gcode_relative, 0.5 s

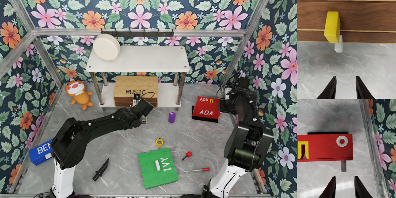R 415 -454 155, 42 -9 -90, -19 -98 1, 31. L 409 8 105, 67 0 -74, -1 -100 -1, 33. Camera -130 -44 883, 64 -1 -76, 0 -100 1

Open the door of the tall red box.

T1 G91 G1 X0.0 Y0.0 Z0.0 A0.0 B0.0 C0.0 S31.9
T2 G91 G1 X10.7 Y16.7 Z-11.6 A1.0 B0.1 C0.8 S33.6
